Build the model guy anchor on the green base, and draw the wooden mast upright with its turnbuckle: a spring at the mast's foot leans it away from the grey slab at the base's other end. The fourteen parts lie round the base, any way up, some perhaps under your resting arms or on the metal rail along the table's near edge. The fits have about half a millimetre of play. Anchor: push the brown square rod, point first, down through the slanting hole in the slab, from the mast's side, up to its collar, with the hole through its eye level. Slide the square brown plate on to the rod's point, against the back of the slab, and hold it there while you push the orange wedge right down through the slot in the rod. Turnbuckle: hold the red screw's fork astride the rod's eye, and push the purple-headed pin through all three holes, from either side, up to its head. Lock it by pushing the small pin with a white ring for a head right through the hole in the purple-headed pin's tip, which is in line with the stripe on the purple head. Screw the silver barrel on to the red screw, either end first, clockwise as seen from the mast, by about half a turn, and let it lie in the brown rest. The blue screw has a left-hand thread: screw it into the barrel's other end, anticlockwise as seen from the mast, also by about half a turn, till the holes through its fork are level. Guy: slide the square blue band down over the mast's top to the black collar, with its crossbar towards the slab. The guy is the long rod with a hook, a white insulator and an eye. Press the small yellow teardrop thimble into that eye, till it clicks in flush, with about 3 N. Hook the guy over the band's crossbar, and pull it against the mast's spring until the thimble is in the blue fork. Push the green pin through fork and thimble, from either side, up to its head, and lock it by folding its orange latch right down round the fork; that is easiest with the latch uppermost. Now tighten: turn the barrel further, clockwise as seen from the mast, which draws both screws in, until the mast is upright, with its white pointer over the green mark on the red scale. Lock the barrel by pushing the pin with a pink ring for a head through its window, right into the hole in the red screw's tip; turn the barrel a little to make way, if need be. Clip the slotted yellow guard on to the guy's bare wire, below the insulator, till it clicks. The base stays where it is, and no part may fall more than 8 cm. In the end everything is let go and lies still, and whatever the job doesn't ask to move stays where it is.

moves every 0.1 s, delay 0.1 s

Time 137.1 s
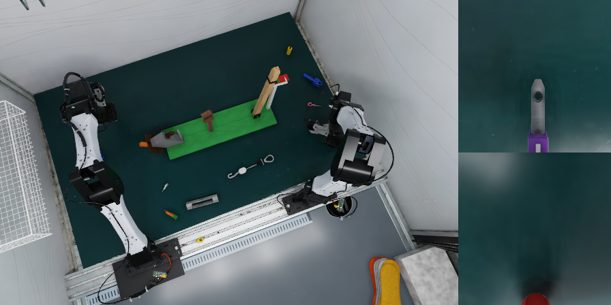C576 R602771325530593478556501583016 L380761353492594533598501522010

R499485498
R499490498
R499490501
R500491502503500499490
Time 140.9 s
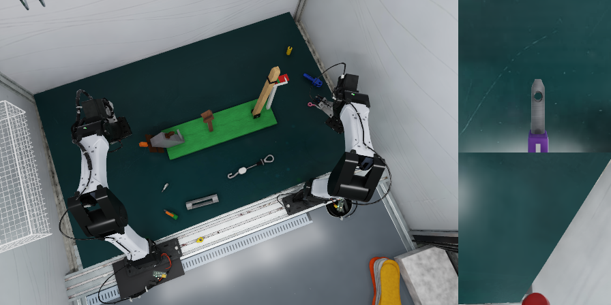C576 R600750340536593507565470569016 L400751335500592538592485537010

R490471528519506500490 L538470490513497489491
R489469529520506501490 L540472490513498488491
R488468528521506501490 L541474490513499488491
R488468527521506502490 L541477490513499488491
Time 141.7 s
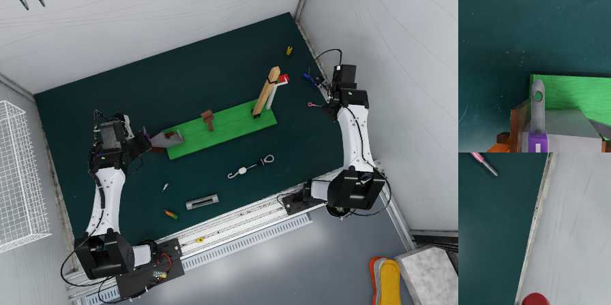C576 R593733351536588531572453551016 L424741322516582555585460535010

R481462530525505506490 L541488486512500486491
R480462530524505506490 L539490486512500486491
R479461530525504507490 L538493485511500486491
R478460529525504508490 L536496484511500485491
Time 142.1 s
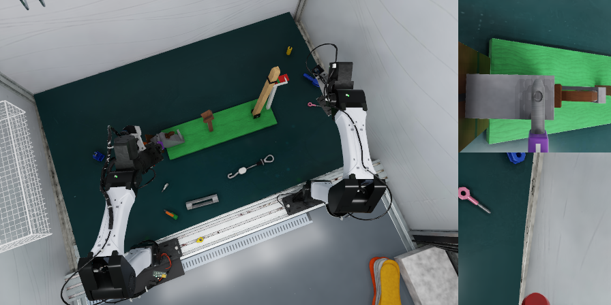C576 R587725356533584544576449540016 L436741315525575561579448532010

R478460527525504509490 L534497484510500486491
R474457528526504511490 L533502482507501486491
R471454529527504512490 L531505481506501486491
R474459526524503511490 L522500488506500488491
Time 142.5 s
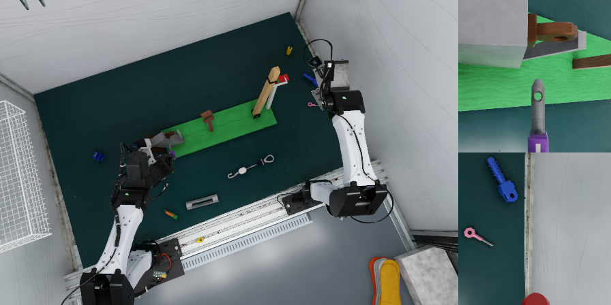C576 R580717360528578556581449530016 L446745306534569565572437529010

R473457525524503513490 L517495493506499490491
R471456524525503514490 L515492498507500492491
R472458522524502513490 L512492499506500494491
R469456522524501515490 L508493500505500495491
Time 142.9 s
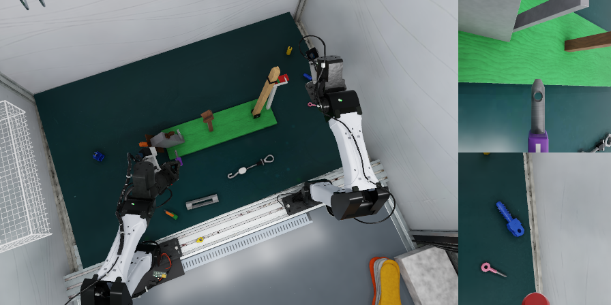C576 R571710364521571567586454522016 L451748302539564566567431528010

R468454521525502517490 L505491503505500497491
R470457520523502515490 L503491504504500498491
R467456519523501517490 L503493503504501499491
R465454518523501519490 L503493503504501499491
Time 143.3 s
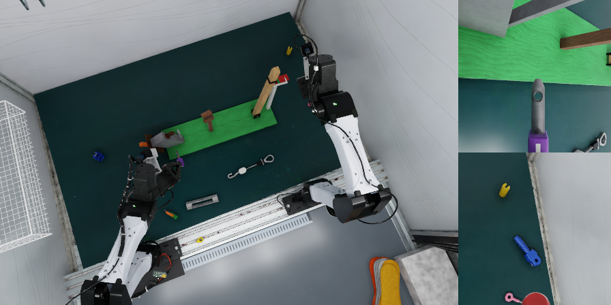C576 R562703367513564575591462517016 L452747302540563567565429528010

R469456516522501518490 L503493503504501499491
R466455515522501519490 L503494502503501499491
R463455514522500521490 L503494502503501499491
R467457513520500519490 L503494502503501499491
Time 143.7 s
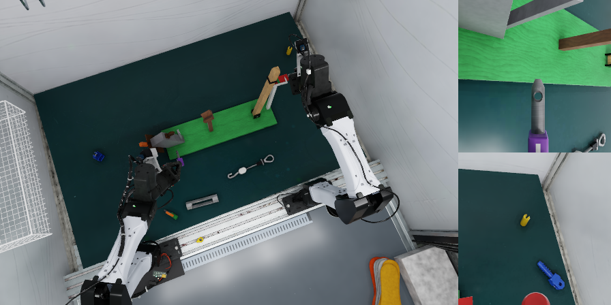C576 R552697368503557582595473515016 L452747302540562567565429528010

R465457512520500521490 L503494502503501499491
R462456511519500523490 L503494502503501499490
R464459510518500521490 L503494502503501499490
R462461509517500523490 L502495502503501499491
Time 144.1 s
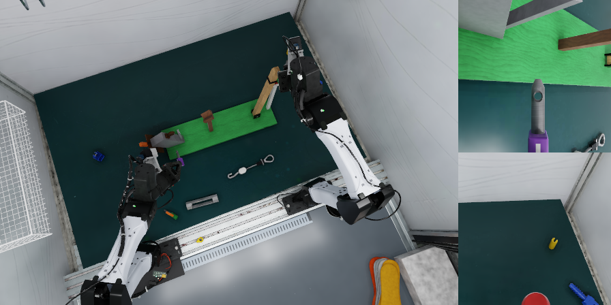C576 R541692369493549587598487516016 L452747302540562568565429527010

R460463508516500524490 L502496501
R462466508515499523490 L502498500
R452468507514496525490
R447470507514495527490
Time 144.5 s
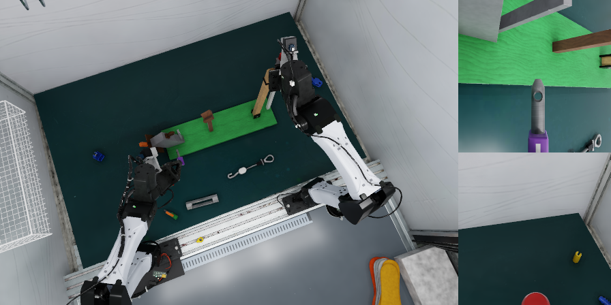C576 R533687368487542590599500514016 L452746302540561569564428526010

R447475506512494526490
R452481505510496525490
R453486503508496525490
R454489501507496523490
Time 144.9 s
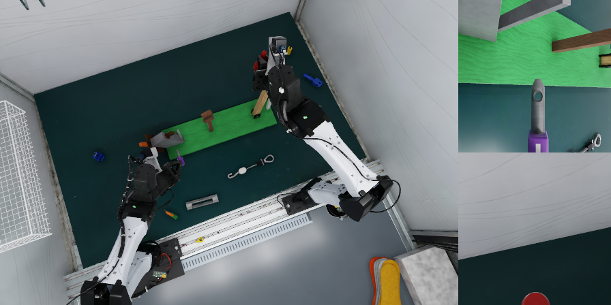C576 R518683366473532591596519522016 L452746302540560569564428526010

R454493500505497523490
R454495498505497523490
R454496497504497524490
R455500495503498523490
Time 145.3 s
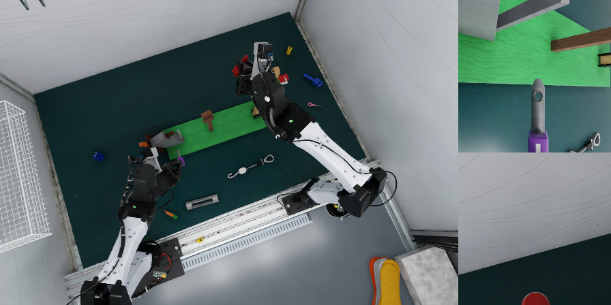C576 R504685363462528588590535528016 L452746302541560569564428525010

R456502495502498523490
R456503493502498523490
R468500497503500519490
R470502496502500519490
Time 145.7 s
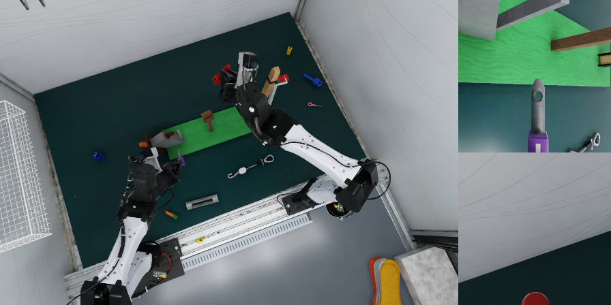C576 R491690359454524585582549531016 L452746302541560569564428525010

R469504494501500519490
R464510490500499520490
R471508493501499516490
R473511493500500515490
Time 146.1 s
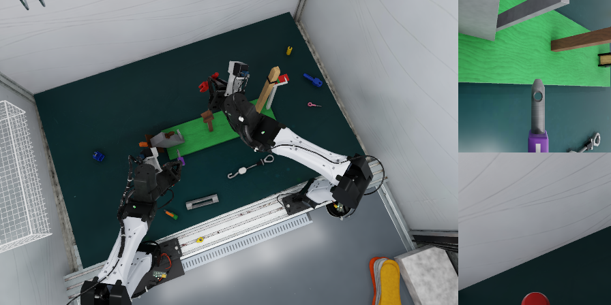C576 R482695355449522583575559531016 L452746302541560569564428525010

R474511492500501516490
R469516488499500518490
R476513491500500515490
R479516492499501514490
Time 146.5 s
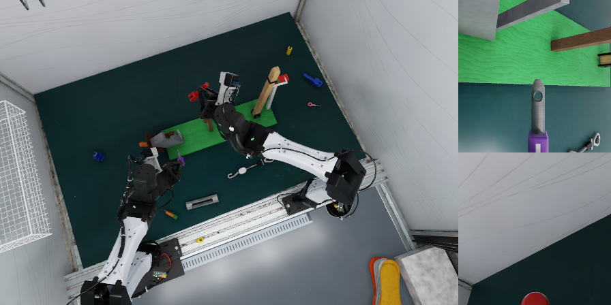C576 R474702351445521581569566530016 L452746302541560569564428525010

R481516491499501515490
R477521487498501516490
R481518490499501513490
R484520490499501512490
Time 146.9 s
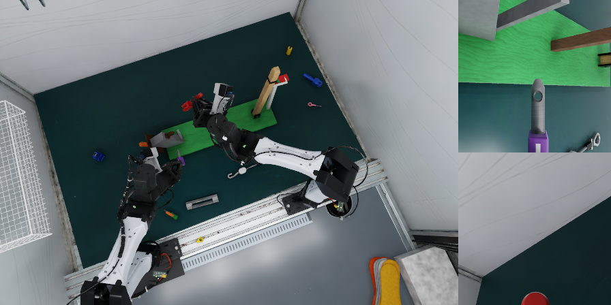C576 R469711346443522579564572527016 L452746302541560569564428525010

R487520490499502513490
R487524488498502513490
R488521490498502511490
R491517492499502511490
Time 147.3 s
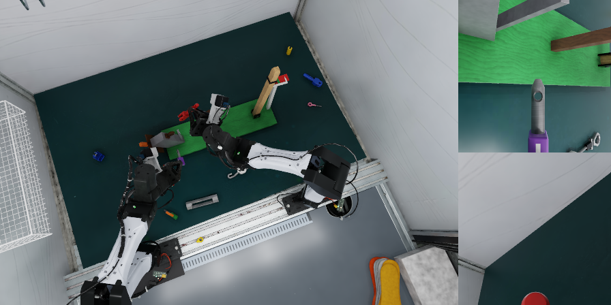C576 R465720342441523578561576524016 L452746302541560569564428525010

R494512494500503511490
R496511495500503510490
R496512495500503509490
R496509496501502508490
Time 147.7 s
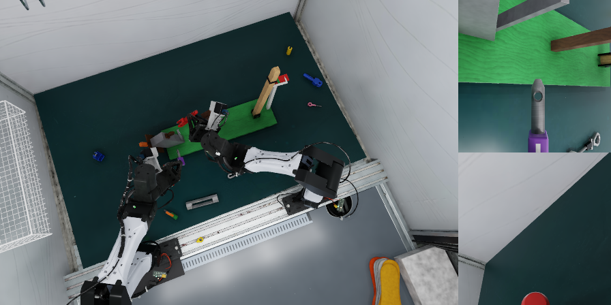C576 R464727339441523577558579521016 L452746302541560569564428525010

R497505497501502507490
R497504498501502507490
R497504498501502507490
R497507497501502506490
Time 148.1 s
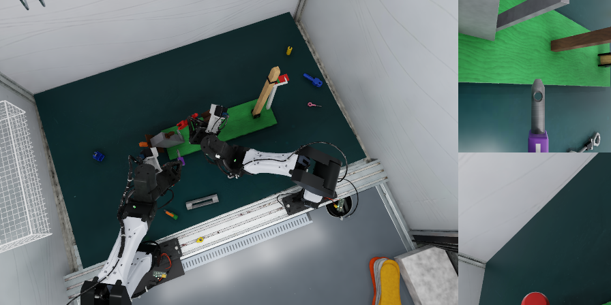C576 R464729338441523577556580519016 L452746302541560569564428525010

R497509497501502505490
R497508497501502505490
R498504498502502505490
R499501499502502505490
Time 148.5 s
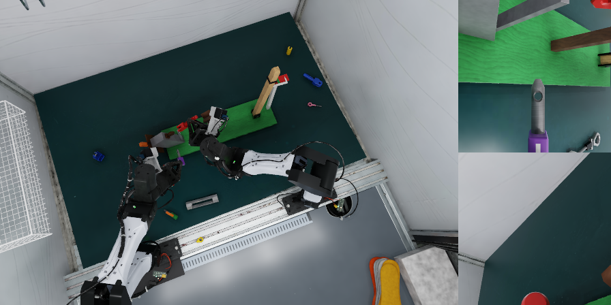C576 R463732337441524577556581518016 L452746302541560569564428525010

R499499500502502505490
R498499500502501505490
R498499500502501505490
R498499500503501505490
R498499500503501505490
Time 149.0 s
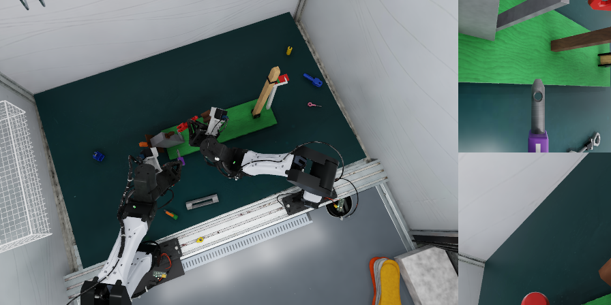C576 R463732337441524577556581518016 L452746302541560569564428525010

R498500500502501505490
R498500500502501504490
R498500500502501504490
R498500500502501504490
R498500500502501504490
R498501500502501504490
R498501500502501504490
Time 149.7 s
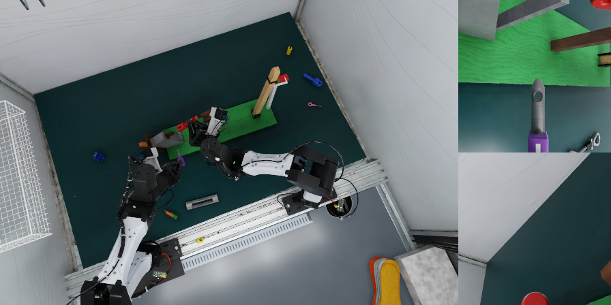C576 R463732337441523577555581518016 L452746302541560569564428525010

R499500500502501504490
R499497500502501504490
R499497500502501504490
R499497500502501504490
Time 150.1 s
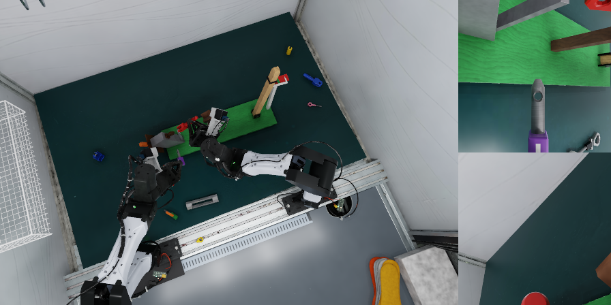C576 R463733337441523577555581518016 L452746302541560569564428525010

R499497500502501504490
R499497500502501504490
R499497500502501504490
R499497500502501504490
R499498500502501503490
R499497500
R499497500
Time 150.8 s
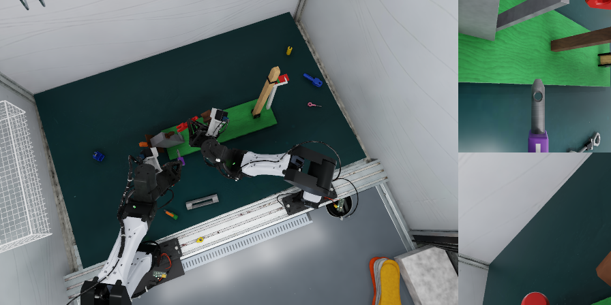C576 R463733337441521578553582519016 L452746302541560569564428525010

R499497500
R499498500
hold
hold
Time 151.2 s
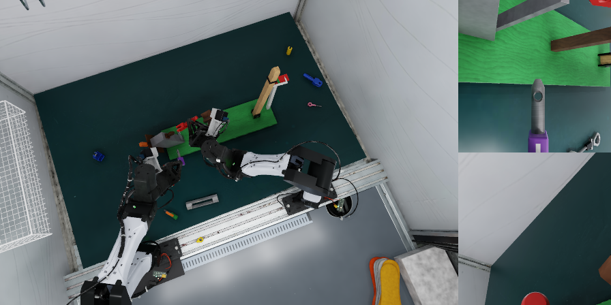C576 R463732337441520578553583519016 L452746302541560569564428525010

R498500500499500500490
R497501500
R495502499
R493504498
R493502498
R492499499
R491496500500501503490
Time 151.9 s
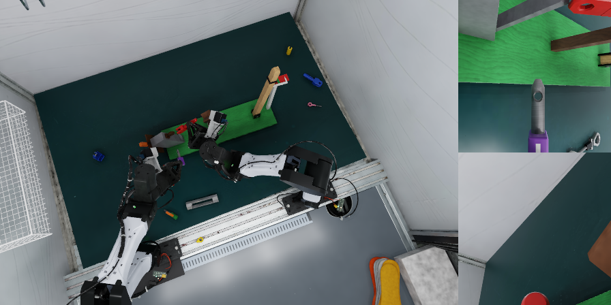C576 R462735336441522578554582518016 L452746302541560569564428525010

R491496500
R493496500
R495497500
R496497500
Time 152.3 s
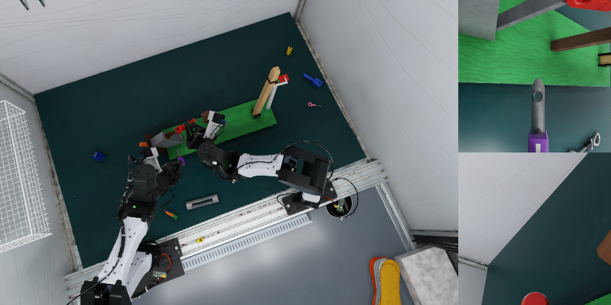C576 R461735336442520579553583518016 L452746302541560569564428525010

R496497500
R496497500
R496497500
R496497500
R496497500
R497497500
R498498500
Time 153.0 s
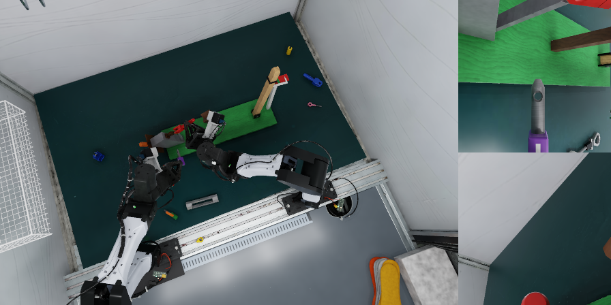C576 R460735336442520579552583518016 L452746302541560569564428525010

hold
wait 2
R499502500
R498503499
R498502499
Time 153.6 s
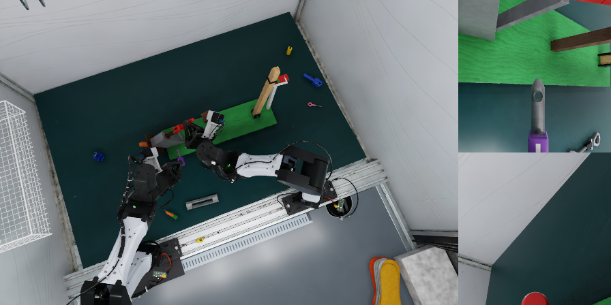C576 R460734336442520579552584518016 L452746302541560569564428525010

R499502499
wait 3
R499500500
R498501499
R497502499
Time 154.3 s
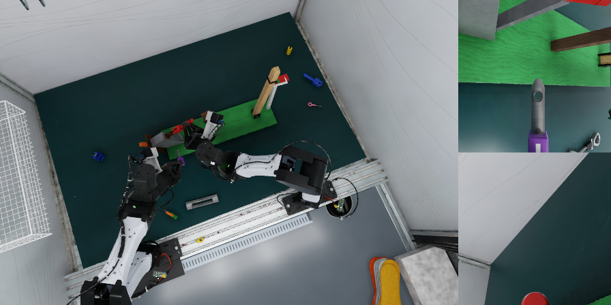C576 R459735336441520578552583518016 L452746302541560569564428525010

R497503499
R498502500
R499501499
hold
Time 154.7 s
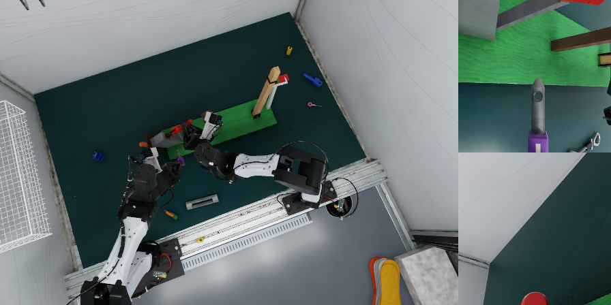C576 R458736336441520578553583518016 L452746302541560569564428525010

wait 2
R498501499
R495503498
R493504497
R493504497
R493504497
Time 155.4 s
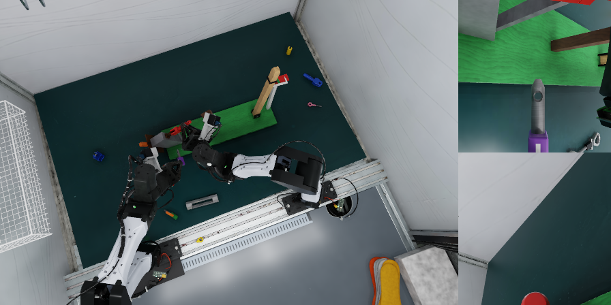C576 R457737335442521579553583518016 L452746302541560569564428525010

R493503497
R495502498
R497500499
R498498499
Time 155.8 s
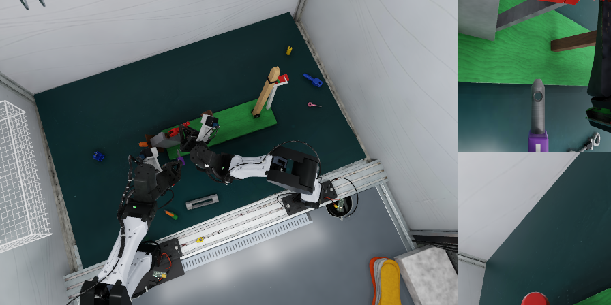C576 R455739335442521579554583517016 L452746302541560569564428525010

R498498499
R498498499
R498498499
R498498499
R499498499
R499498499
R499498499
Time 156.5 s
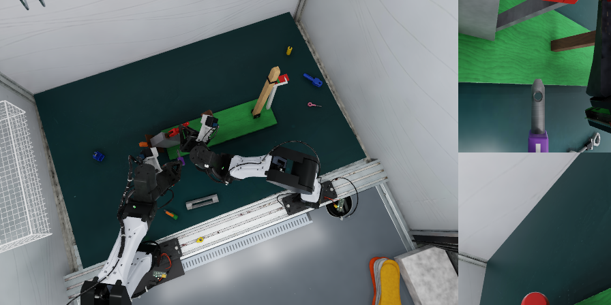C576 R455739334442521579553583517016 L452746302541560569564428525010

R499498499
R499498499
R499498500
hold
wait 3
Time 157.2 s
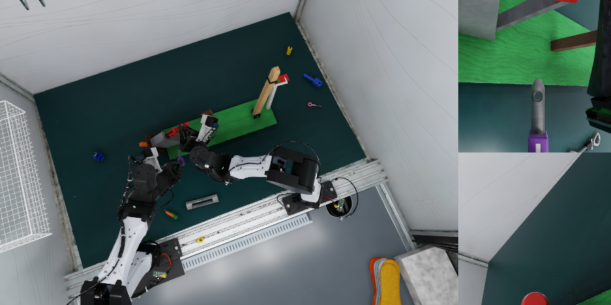C576 R455738334442520579553583518016 L452746302541560569564428525010

L497500507
L495500513
L494499516500500501491
L494496519
L495490519503500501491
L497491516503500500491
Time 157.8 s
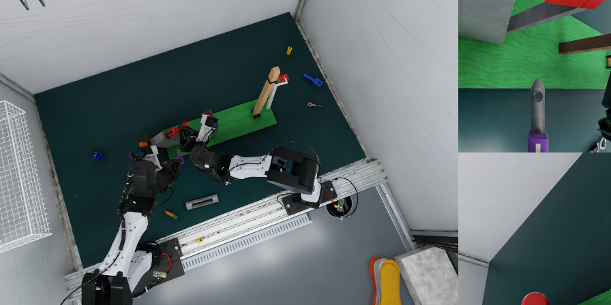C576 R455738334442520579553583518016 L451748305540562567565429527010

L497492514
L496493515
L495493516
L496493516
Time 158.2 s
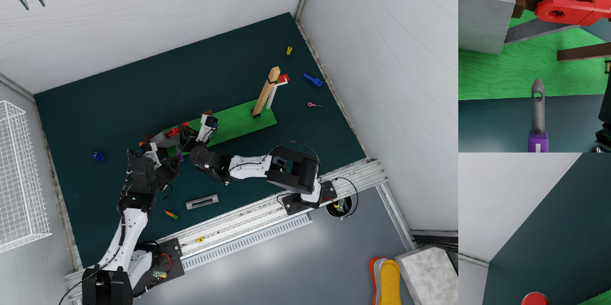C576 R455738334442520579553583518016 L451747307540562567565429527010

L497493513
L498493510
L498493509
L499493508
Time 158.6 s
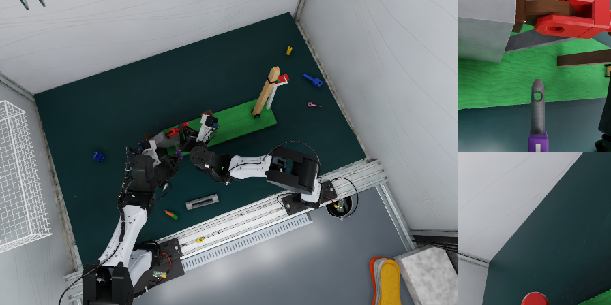C576 R455738334442520579552583518016 L450747308540562567565429527010

L499493508
L498493508
L498493508
L498493508
L498493508
L498493508
L499494507
L500498504
hold
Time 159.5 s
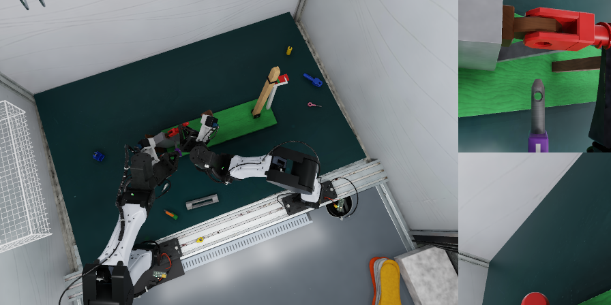C576 R455738334442520579552583518016 L450746310540561569565428526010

hold
hold
L498498501499502500491
L496496502498504499491
L496496504497504499491
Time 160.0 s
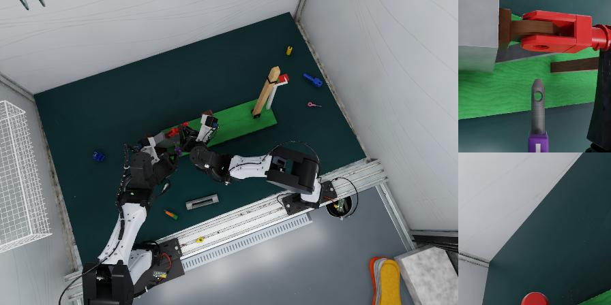C576 R455738334442520579552583518016 L449745311541560569565428525010

L498501503497503500491
L500506501496503500491
L500507501496502500491
L499505500496501500491
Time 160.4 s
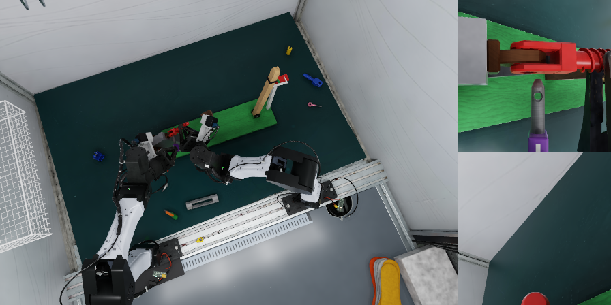C576 R455738334442520579552583518016 L448743314543560568565428523010

L500503498
L500504496
L500504496
L500504496
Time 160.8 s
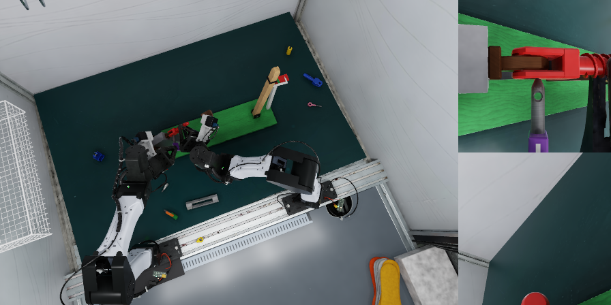C576 R455738334442520579552583518016 L448744315543560567565428523010

L500504496
L500504496
L500504496
L500503497
L500502498
hold
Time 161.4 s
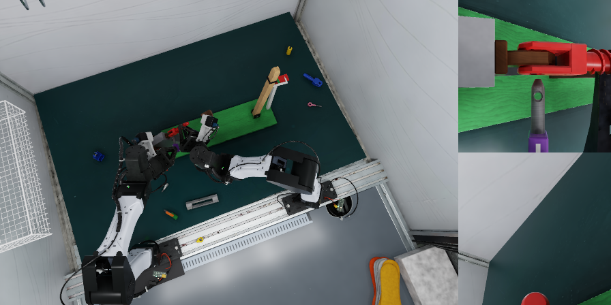C576 R455738334442520579552583518016 L448744314543562566565428524010

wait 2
L500500502
L499500504
L498500506
L497501507
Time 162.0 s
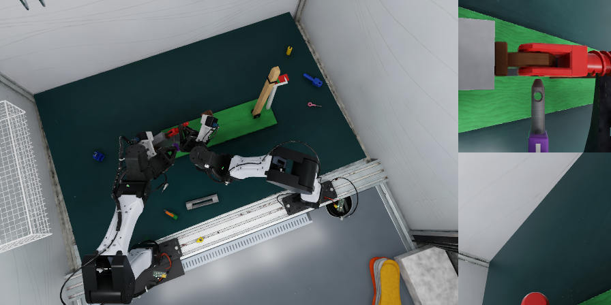C576 R455738334442520579552583518016 L448744315543562566565428525010

L498501505
L498500504
L498500504
L498500504
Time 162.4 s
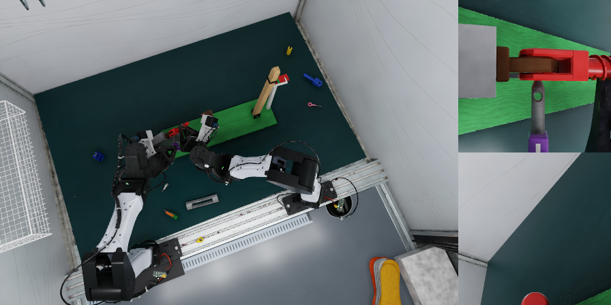C576 R455739334442521579553583518016 L447745315544562564565428525010

L498499504
L498499504
L498499504
L498500504
L498500504
L498499504
L498499504
L498500504
L498499504
L498499504
L498500504
L498499504
L498499504
L498500504
L498499504
L498500504
L498500504
L498499504
L498500504
L498499504
L498499504
L497499505
L496498506500500500491
L496498506
L496498506
L497499506
L497499506
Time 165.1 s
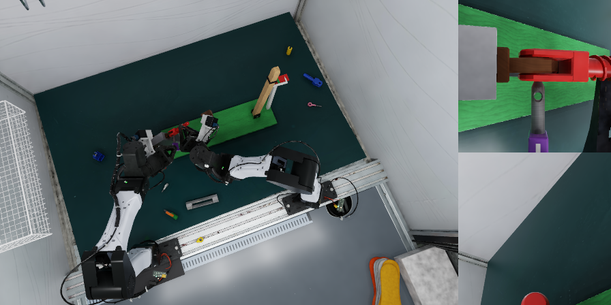C576 R455739334442521579553583518016 L447744315546563562564428526010

L497499506502499502491
L497499506502499502491
L497499506502498502491
L497499506502498502491
L497499506502498501491
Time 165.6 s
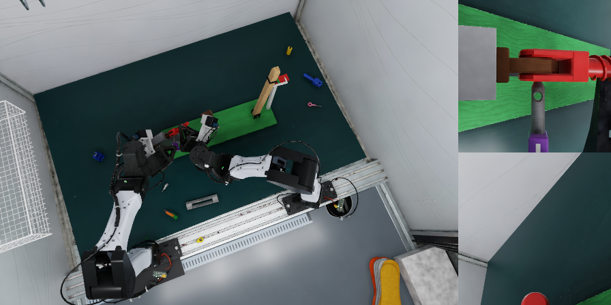C576 R455739334442520579553583518016 L447744315546563562564428526010

L499499502502499501491
L500499498502499501491
L501499495502498501491
L501499495502498502491
L501499492502498501491
L501501491
R501503500 L503502488
R502504500 L504503487
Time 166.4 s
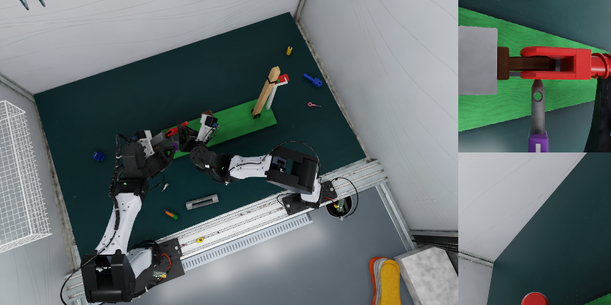C576 R454737334440518578550584519016 L447744314545563564565428525010

R503506500499501497490 L504501489
R503507501499501497490 L503501492
R503507501499501497490 L502502494
R503507501499501496490 L502503494
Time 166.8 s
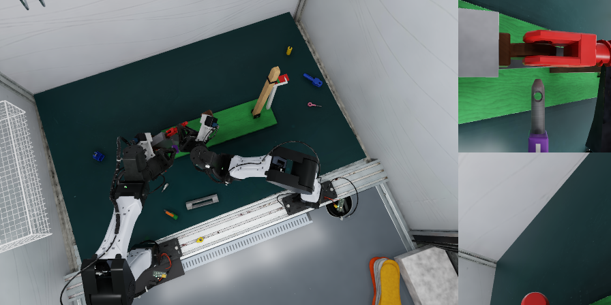C576 R454736334440517578549585519016 L447744313544563564565428525010

R503508501499501496490 L503502494
R503508501499501496490 L503502494
R503508501499501496490 L503502494
R503508501499501496490 L502502494
R503508501499501496490 L502502494
R503508501499501496490 L502501496
R503507501499501496490 L501500498
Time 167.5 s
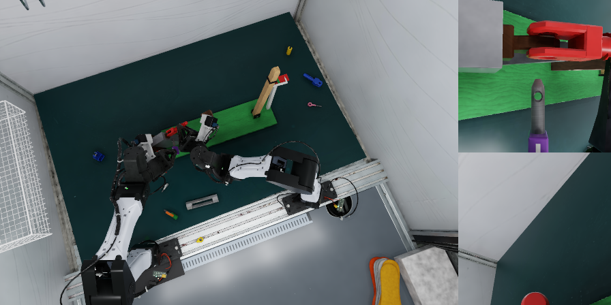C576 R454736334440518578549585519016 L447744312544563564565428526010

R503507501499501497490 L501500497
R503506501499501497490 L501500498
R502505501 L501500498
R502505501 L501500497
R502505500 L501500498
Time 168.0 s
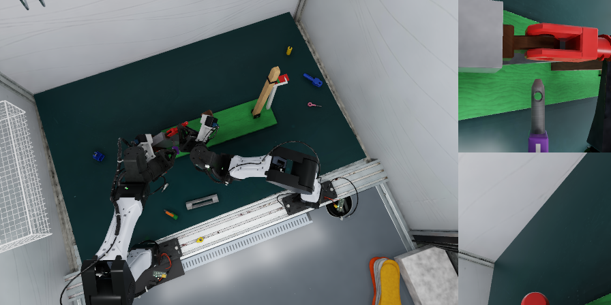C576 R454737334441518578550584518016 L447744312544563564565428526010

R502504500 L501500498
R502504500 L501500497
R502504500 L501500498
R502504500 L501500498
R502504500 L501500498
R501503500 L501500498
R501503500 L501500498
